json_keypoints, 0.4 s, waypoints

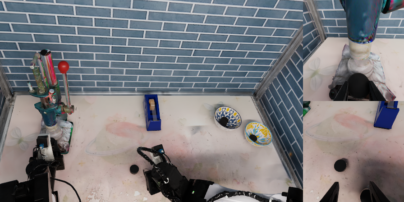R 343 30 82, 71 23 -66, 29 -96 -3, 49. L 465 378 64, 98 4 -21, 4 -100 0, 33. Camera 3 194 888, 61 -19 -77, -12 -98 14
{"right": {"points": [257.7, 1.6, 161.3, 333.4, 62.9, 83.2, 353.5, -3.5, 81.4]}, "left": {"points": [347.8, 372.7, 90.3, 466.0, 351.1, 64.6, 463.7, 404.1, 64.4]}}

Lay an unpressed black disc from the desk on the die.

{"right": {"points": [302.2, 31.7, 177.8, 334.1, 88.4, 70.4, 368.0, 22.6, 71.3]}, "left": {"points": [347.7, 372.7, 90.2, 465.7, 357.7, 64.5, 464.0, 397.5, 64.4]}}
